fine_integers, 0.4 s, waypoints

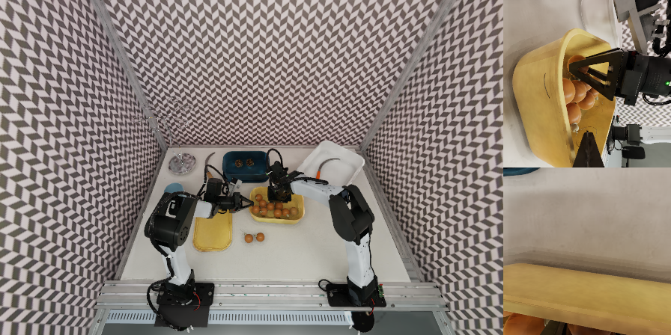R 387 -40 30, 26 13 -96, 4 -99 -13, 36. L 336 74 76, 16 -94 -31, -17 -34 92, 0. Camera -111 64 882, 63 1 -78, 1 -100 0
38661,-3974,3031,-29827,-376,-4026,3555,33587,7391,7647,18989,-529,2739,0

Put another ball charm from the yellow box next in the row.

35692,-4336,11506,-29660,-3325,-4014,3054,33291,7598,6684,19314,-239,2454,0
